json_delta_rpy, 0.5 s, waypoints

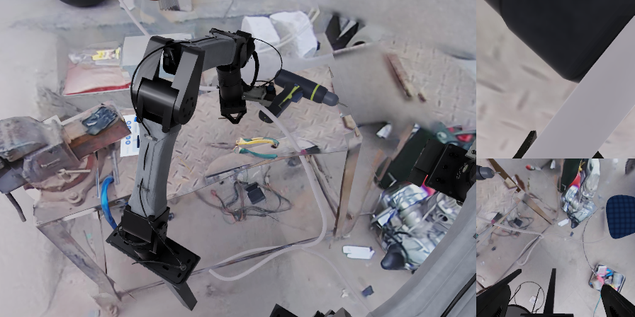R 275 -247 298, 47 1 -88, -2 -100 -2, 92. L 420 232 14, 4 -7 -100, -82 -57 1, 42. Camera -104 -88 771, 45 27 -85, 51 -86 0

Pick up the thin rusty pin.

{"right": {"position": {"x": 0.1, "y": 0.0, "z": 0.1}}, "left": {"position": {"x": -5.9, "y": 0.8, "z": -12.5}, "rotation": {"roll": -0.4, "pitch": 1.3, "yaw": -0.4}, "grip": 0.32}}
